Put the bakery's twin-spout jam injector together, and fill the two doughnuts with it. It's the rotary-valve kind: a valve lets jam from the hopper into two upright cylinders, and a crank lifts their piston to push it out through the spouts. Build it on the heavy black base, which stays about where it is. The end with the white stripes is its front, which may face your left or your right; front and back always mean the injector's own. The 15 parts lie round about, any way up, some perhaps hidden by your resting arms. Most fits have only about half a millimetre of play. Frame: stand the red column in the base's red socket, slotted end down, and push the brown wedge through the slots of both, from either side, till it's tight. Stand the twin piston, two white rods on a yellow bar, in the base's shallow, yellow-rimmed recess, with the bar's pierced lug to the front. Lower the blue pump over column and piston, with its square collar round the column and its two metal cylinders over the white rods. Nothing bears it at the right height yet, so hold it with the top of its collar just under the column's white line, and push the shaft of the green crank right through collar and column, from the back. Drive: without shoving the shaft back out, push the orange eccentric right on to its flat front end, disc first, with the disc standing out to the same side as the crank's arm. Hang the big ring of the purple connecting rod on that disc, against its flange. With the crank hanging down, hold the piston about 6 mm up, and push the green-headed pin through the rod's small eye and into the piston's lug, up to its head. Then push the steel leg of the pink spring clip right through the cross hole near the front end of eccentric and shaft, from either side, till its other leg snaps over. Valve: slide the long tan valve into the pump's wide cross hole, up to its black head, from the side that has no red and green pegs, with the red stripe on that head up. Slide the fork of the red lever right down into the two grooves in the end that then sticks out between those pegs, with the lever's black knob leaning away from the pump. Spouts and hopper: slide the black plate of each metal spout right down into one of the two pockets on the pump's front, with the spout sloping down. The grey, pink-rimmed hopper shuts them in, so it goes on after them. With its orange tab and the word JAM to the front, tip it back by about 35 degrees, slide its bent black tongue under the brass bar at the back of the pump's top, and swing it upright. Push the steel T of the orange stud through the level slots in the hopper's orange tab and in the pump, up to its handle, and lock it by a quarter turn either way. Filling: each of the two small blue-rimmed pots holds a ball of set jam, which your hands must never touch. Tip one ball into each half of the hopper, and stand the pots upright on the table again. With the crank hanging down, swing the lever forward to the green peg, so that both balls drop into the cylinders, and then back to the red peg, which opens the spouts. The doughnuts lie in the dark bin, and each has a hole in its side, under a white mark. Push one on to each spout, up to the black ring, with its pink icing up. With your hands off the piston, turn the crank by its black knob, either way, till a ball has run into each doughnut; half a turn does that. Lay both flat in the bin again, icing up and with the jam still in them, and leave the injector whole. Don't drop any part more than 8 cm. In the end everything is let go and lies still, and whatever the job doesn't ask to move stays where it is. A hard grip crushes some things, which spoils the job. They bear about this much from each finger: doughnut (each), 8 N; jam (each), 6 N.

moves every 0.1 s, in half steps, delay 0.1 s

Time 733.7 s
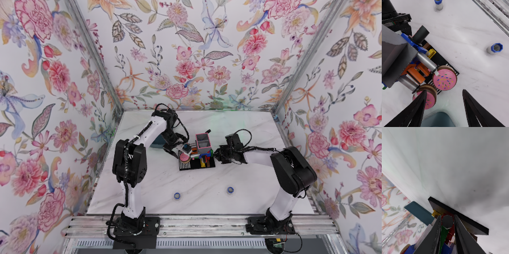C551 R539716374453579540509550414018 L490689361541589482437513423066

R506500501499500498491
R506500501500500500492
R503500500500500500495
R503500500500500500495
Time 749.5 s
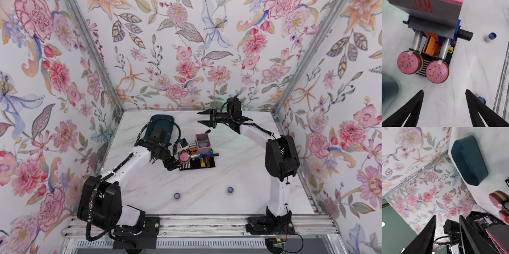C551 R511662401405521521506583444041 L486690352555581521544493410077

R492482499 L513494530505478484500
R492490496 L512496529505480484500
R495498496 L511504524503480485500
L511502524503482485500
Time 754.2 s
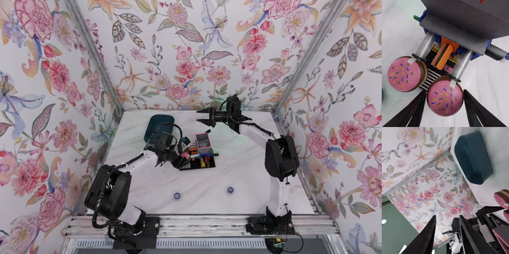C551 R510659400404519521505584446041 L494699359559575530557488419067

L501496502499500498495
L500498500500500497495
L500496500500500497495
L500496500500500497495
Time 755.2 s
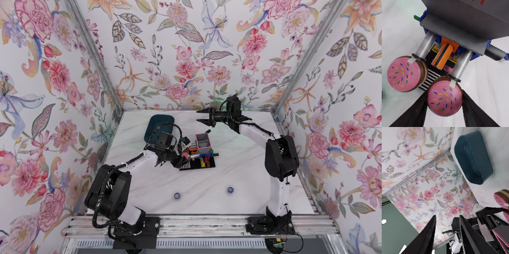C551 R510659400404519521505584446041 L493699359559575529557486419058

L475506497
L466508495
L464508495
L464508495504502505500
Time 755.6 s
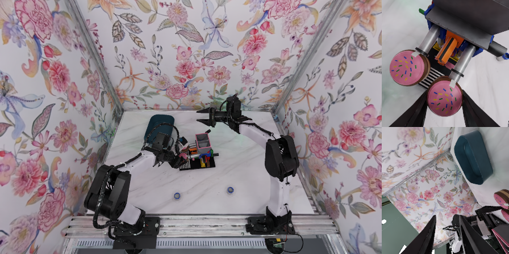C551 R510659400404519521505584446041 L490701358561574528557483420058

L469506496505502506500
L478504497503502508500
L479502496503502508500
L476504495503502508500
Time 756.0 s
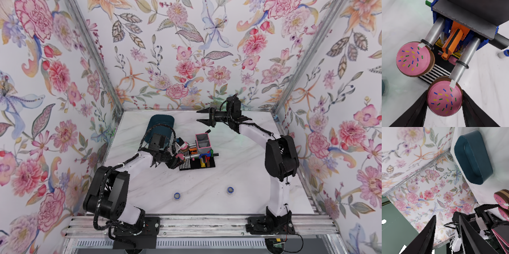C551 R510659400404519521505584446041 L487701358561574528557484419058

L474504495502502506500
L474504495502502506500
L484502492502504503500
L492500489502504503500
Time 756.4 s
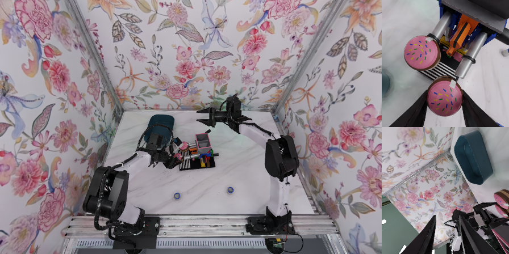C551 R510659400404519521505584446041 L483702359559575530559485420058

L497498487502506503500
L500494490
L500492493
L500494493
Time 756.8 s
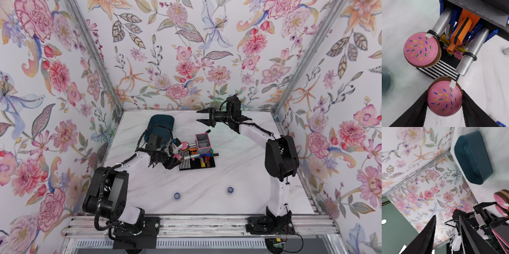C551 R510659400404519521505584446041 L483703358559575529558486420058

L500494493
L501498494
hold
hold
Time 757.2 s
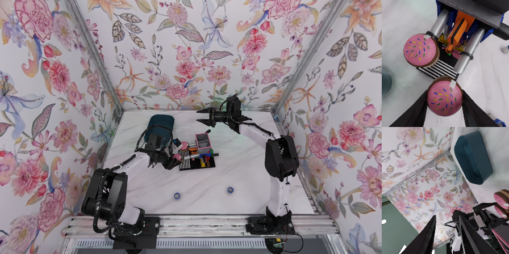C551 R510659400404519521505584446041 L483702358559575529557487419058

hold
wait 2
L473486501502496506500
L446472501506492511500
L438436517507490512500
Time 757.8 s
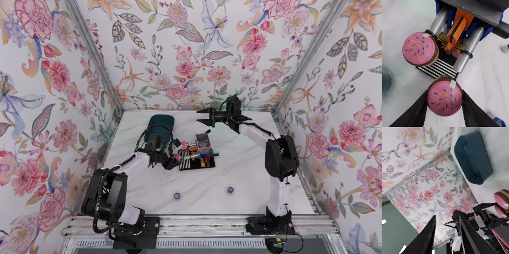C551 R510659400404519521505584446041 L480701357558576530558487419058

L439410536510490513500
L475402569505494504500
L500410588500494497500
L513450593494494492500
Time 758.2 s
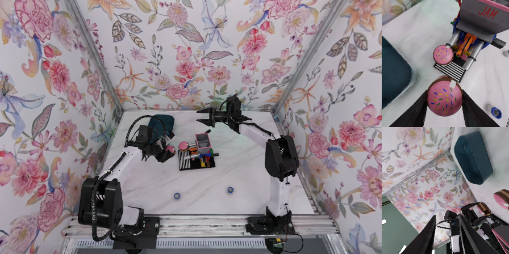C551 R510659400404519521505584446041 L474684367555574538561495421058

L517484588487494490500
L516500581485492487500
L507504582489488486500
L500504583495486486500
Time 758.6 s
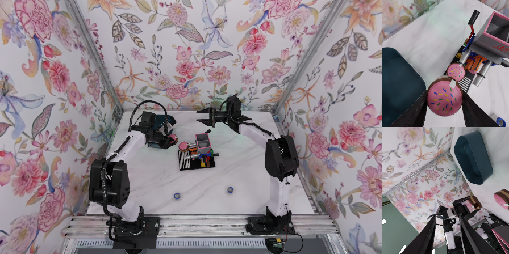C551 R510659400404519521505584446041 L477683380557574536563489423058

L496508574496486488500
L496506571499488488500
L500500560501490492500
L498498554504492492500
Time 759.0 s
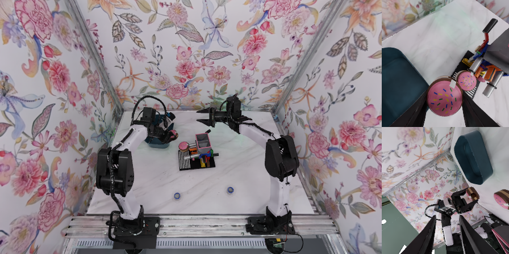C551 R510659400404519521505584446041 L476686388558573536566484427058

L496498548504492492500
L494502545502492493500
L494504542504492495500
L496502541504492495500
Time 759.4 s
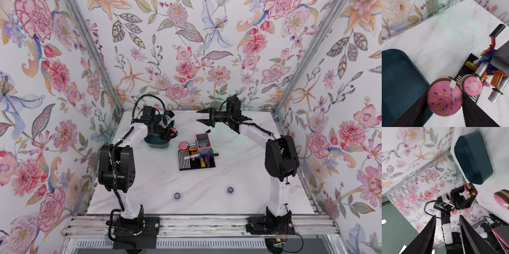C551 R510659400404519521505584446041 L475687391558572537568483428058

L496502541504494495500
L494502542504494495500
L495500539504494495500
L497500530504494495500
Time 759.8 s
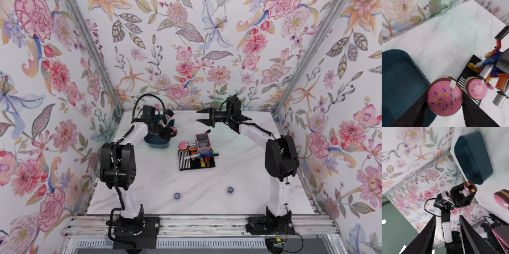C551 R510659400404519521505584446041 L475688394558572538569482429058

L499496526505496496500
L501496524505496496500
L500496523
L501498522
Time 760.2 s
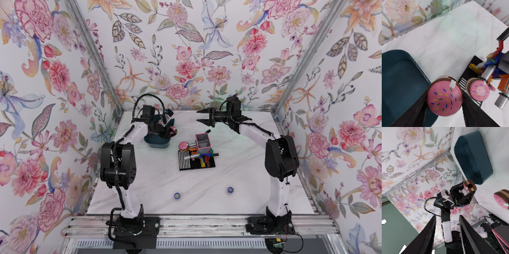C551 R510659400404519521505584446041 L475687395558571539569483430058

L502498519
L500498513
L499498508
L498496504
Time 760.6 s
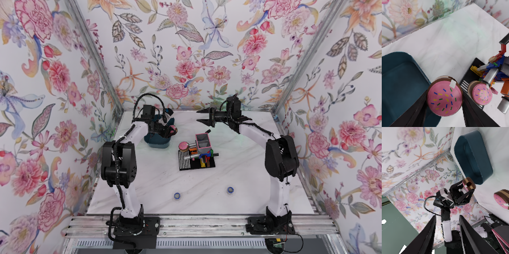C551 R510659400404519521505584446041 L475687397558570541570483430058

hold
hold
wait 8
L485494517497486502500
L471488535495472506500
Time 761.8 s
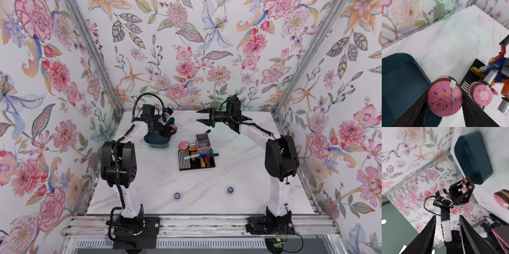C551 R510659400404519521505584446041 L475687398558570541570483431058

L454492552493458508500
L442502562490448510500
L436526564488446511500
L434544568487444510500
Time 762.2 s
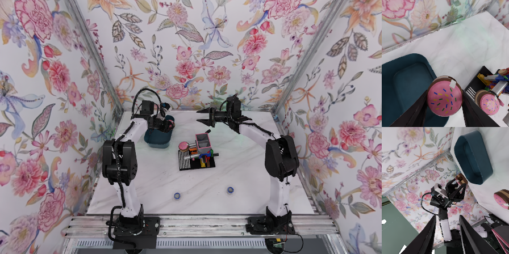C551 R510659400404519521505584446041 L469685407548572550582483446058

L446540551492456509500
L449544552496458508500
L450544556499460508500
L450544563502460509500
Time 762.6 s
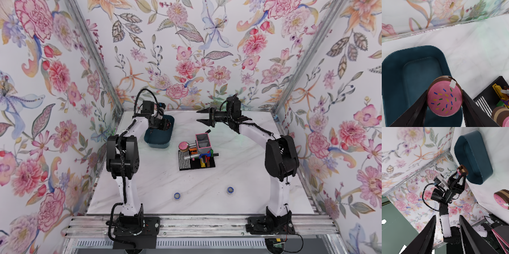C551 R510659400404519521505584446041 L463694413536577552591482464058

L450554563500460507500
L452556556500462507500
L458550550503466508500
L465532539505474506500
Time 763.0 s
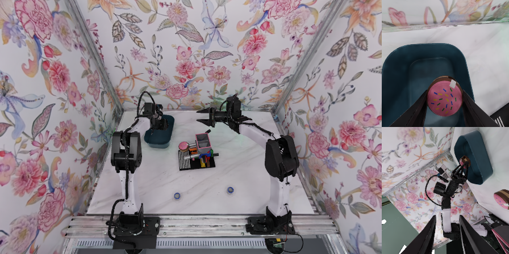C551 R510659400404519521505584446041 L457705420526580554596483479058

L474524532501480512500
L479518529498484514500
L483520523495488516500
L484528509489490516500
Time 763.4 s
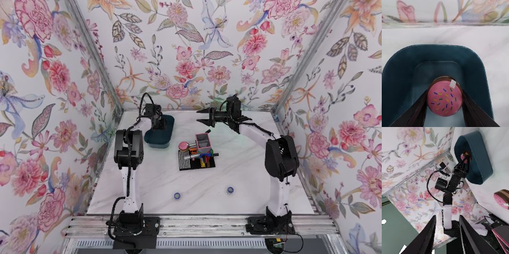C551 R510659400404519521505584446041 L455708425520580556598486486058

L488528497490492513500
L492528493487494513500
L497524492485496514500
L499524496487496515500
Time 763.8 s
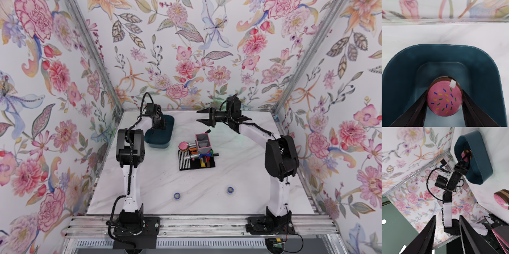C551 R510659400404519521505584446041 L453711426516584552599488488058

L501528492485498517500
L502530489485498517500
L499524488487498513500
L496516488491498512500
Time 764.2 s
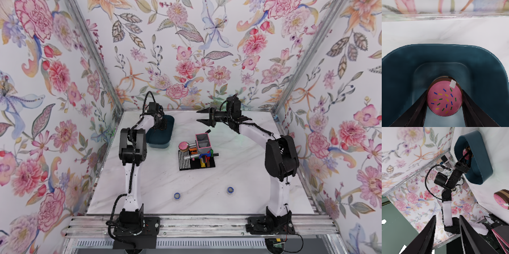C551 R510659400404519521505584446041 L455714426513587548599491489058

L494510489493498510500
L494506492496498508500
L495506494496498508500
L496506495498498507500
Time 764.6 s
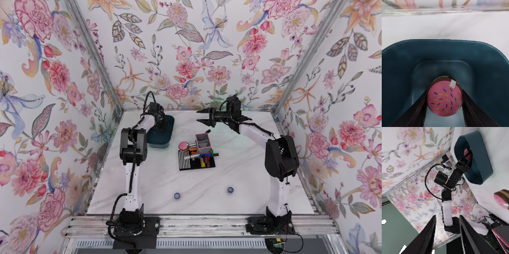C551 R510659400404519521505584446041 L454715425511588547599493490058

L499506496
L500504497
hold
hold
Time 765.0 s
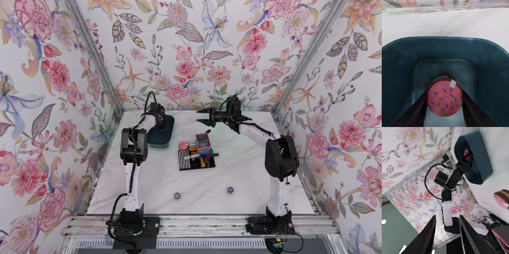C551 R510659400404519521505584446041 L454715425509588546599495490058

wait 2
L500506500
L500508500
L498512501
L500514500
L500512500
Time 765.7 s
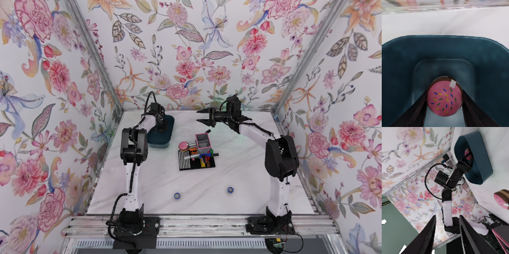C551 R510659400404519521505584446041 L454716425509589546599495490058

L498508501
L500506503
L500506503
L500506503
L500504503
L500504503
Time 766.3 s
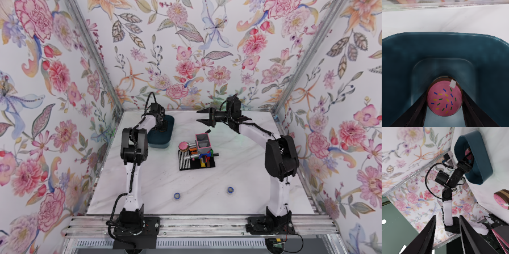C551 R510659400404519521505584446041 L454716425509589546599495490058

hold
hold
hold
hold
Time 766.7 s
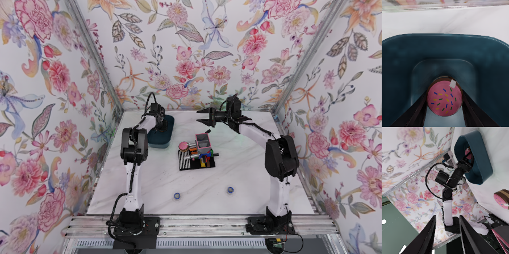C551 R510659400404519521505584446041 L454717425509588546599495490058

hold
hold
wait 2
L497502500500500500514
L494500499500500500514
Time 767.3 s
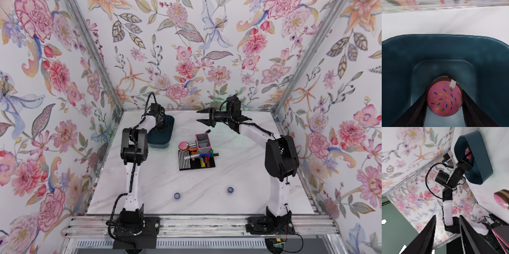C551 R510659400404519521505584446041 L454717425509588547599495490063

L495492496500500500508
L497482492
L496468485
L495454481
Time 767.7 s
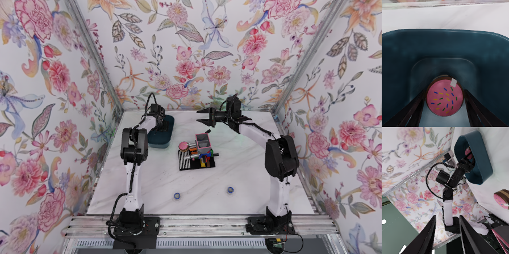C551 R510659400404519521505584446041 L454718424509589545599495490071

L494434479
L493412478
L493416485507500500500
L496428491507500500500
